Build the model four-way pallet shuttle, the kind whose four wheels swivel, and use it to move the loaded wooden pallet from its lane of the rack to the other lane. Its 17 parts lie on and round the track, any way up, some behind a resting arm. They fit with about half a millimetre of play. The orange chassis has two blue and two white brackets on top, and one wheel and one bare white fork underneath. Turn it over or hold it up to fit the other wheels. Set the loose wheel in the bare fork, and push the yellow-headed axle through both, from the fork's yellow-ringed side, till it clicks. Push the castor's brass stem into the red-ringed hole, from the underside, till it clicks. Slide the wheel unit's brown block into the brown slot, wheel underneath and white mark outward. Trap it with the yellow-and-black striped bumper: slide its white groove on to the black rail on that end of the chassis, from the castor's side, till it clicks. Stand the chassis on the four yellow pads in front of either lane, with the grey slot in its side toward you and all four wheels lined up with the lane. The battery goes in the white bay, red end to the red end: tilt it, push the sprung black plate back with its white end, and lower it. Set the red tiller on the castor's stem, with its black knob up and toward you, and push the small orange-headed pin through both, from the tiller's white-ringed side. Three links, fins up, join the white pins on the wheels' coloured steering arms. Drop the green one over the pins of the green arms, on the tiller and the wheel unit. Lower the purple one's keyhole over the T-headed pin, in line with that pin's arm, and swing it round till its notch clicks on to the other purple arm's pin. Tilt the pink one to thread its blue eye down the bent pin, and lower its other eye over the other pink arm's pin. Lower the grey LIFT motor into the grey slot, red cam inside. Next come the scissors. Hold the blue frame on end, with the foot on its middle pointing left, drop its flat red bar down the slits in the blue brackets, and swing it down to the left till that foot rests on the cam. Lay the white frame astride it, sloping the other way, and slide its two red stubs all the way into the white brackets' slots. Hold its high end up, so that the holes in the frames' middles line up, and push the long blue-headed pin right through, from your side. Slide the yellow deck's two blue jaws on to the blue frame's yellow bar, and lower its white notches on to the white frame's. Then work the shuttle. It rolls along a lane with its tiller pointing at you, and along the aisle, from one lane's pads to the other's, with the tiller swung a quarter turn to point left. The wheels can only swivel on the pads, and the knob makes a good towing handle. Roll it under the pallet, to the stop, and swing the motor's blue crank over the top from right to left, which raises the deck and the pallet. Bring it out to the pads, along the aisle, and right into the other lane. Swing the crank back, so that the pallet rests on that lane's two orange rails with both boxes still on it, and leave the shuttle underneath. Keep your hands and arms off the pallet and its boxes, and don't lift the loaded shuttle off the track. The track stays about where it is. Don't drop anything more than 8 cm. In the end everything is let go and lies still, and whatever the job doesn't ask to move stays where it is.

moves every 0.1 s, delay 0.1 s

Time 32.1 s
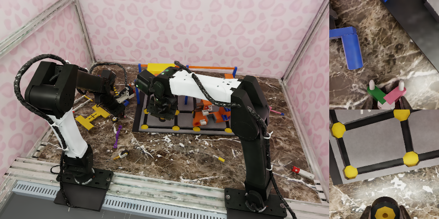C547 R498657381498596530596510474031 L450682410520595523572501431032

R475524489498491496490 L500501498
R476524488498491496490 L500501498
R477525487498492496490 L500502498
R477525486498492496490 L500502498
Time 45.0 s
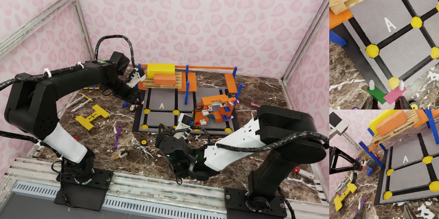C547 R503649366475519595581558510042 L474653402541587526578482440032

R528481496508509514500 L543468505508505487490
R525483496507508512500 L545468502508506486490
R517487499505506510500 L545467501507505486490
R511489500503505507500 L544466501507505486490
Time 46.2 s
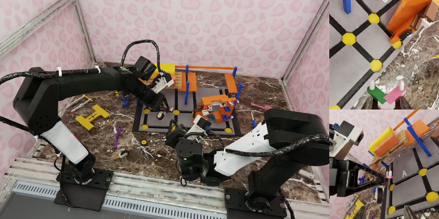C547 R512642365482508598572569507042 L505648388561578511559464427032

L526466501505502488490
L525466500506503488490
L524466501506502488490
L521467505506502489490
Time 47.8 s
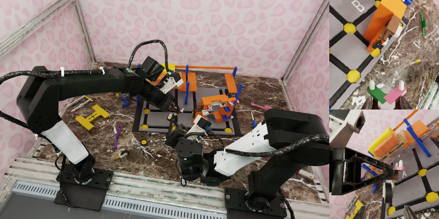C547 R512642365483508598572569507042 L515643383570571507551458425032

L503488501503501496490
L501493499
L499495499
L499497499
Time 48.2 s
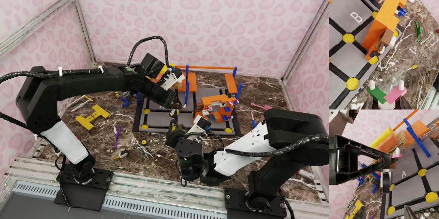C547 R512643365483508598572569507042 L516639384572568509549458424032

hold
hold
hold
hold
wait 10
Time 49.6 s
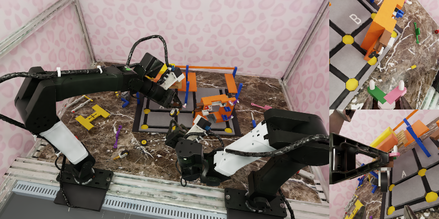C547 R512643365483508598572569507042 L516638384573568509548458423032

R499500506
R500501512
R499501516
R499499518
R497496518
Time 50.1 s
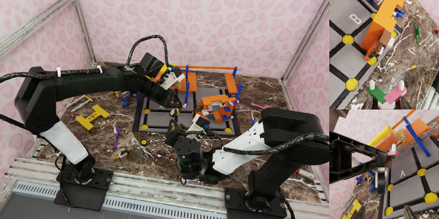C547 R511644368483509598574567507042 L516638384573568509548458423032

R496494517502499502500
R496494517502499502500
R496494515502499502500
R497494513502499503500
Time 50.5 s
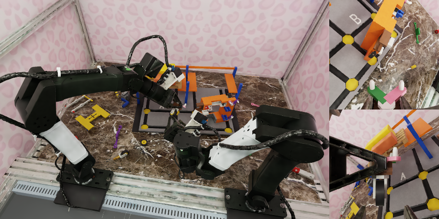C547 R511645373483510598574567507042 L516638384573568509548458423032

R497493511502500503500
R498494511502500503500
R498493510502500502500
R500494510
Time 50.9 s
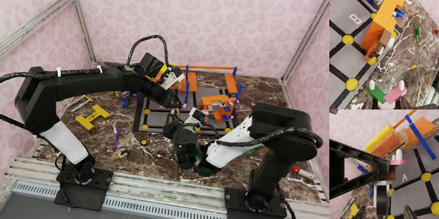C547 R510645376482510598574567507042 L516638384573568509548458423032

R499493510
R500494508
R500493506502500503500
R501493504502500503500
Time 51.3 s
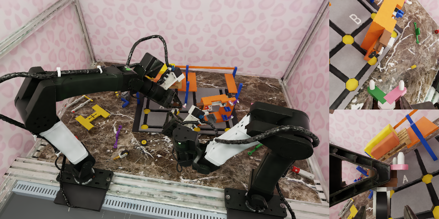C547 R509645377482510598574567507042 L516638384573568509548458423032

R501493504502501502500
R502493503502501502500
R502493503502501502500
R502495503
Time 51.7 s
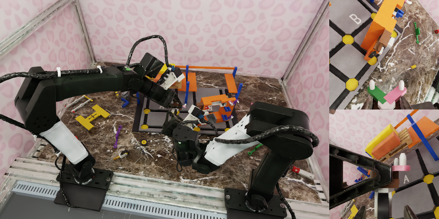C547 R509645378481509598573568508042 L516638384573568509548458423032

R501496502
R500498501
hold
hold
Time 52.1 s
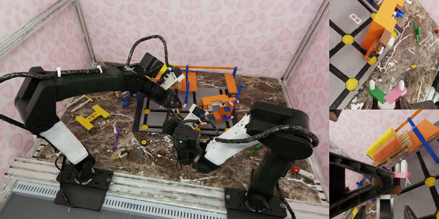C547 R509644378482508598572569508042 L516638384573568509548458423032

hold
R500500500500500500460
R500500500500500500460
R500500500500500500481
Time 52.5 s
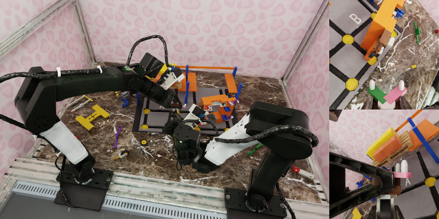C547 R509644378482508598572569508018 L516638384573568509548458423032

R500500500500500500484
R500500500500500500484
R500500500500500500484
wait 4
L500501500500500500514
L500501500500500500514
L500501500500500500513
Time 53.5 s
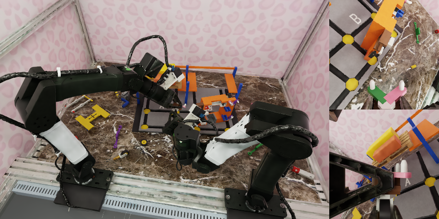C547 R509644378482508598572569508017 L516638384573568509548458423038

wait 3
L492494501
L484487501
L476479498
L471473498
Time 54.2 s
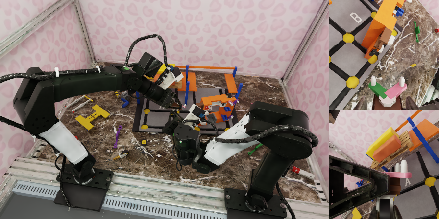C547 R509644378482508598572568508017 L514637384573568508548458423044

L480478497
L490485497
L498492497
L499494499
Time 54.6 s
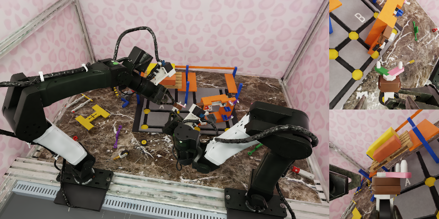C547 R509644378482508598572568508017 L508633383573568509548458423044

L500493501
L501492501
L501492502
L501494502
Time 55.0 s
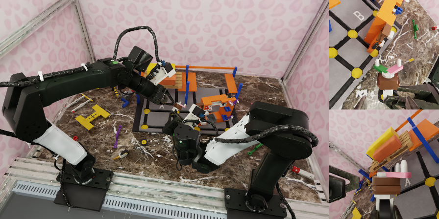C547 R509644378482508598572568508017 L508632383573568508548458423044

L500498501
hold
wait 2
R492504506498498493490 L489502509501496502500
R485509512497497485490 L478503518502492504500
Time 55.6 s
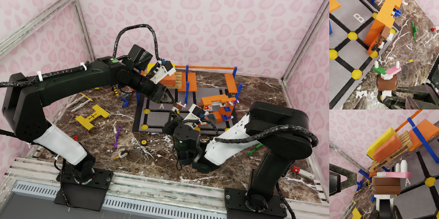C547 R509644379482508598573568508017 L507631383573568508548458423044

R481513515495496480490 L467504524503489506500
R482518513494495478490 L462504524504488508500
R485521510493494477490 L460505522504488509500
R488522510493494478490 L458506520503487510500
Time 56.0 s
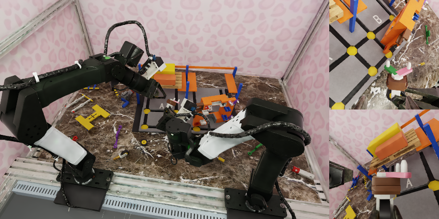C547 R504644383481512597581559509017 L498631391569570518558462428044

R489522510492494478490 L456507519502487510500
R489521510492494479490 L455507518502487510500
R492518506494496483490 L467506512502491508500
R493518505493496484490 L466506509501491509500
